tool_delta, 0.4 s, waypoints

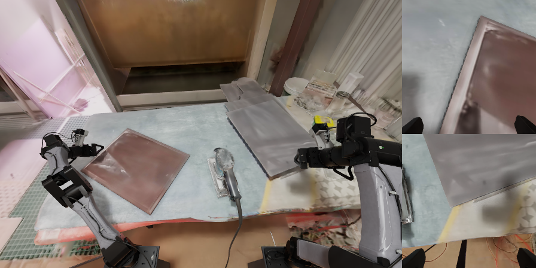R 389 522 324, 1 88 48, 100 -1 -1, 92. L -626 741 557, 29 64 71, 96 -22 -19, 92. Camera 825, -2 75 66, 100 2 0

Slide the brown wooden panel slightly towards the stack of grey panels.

L491502505495501497500
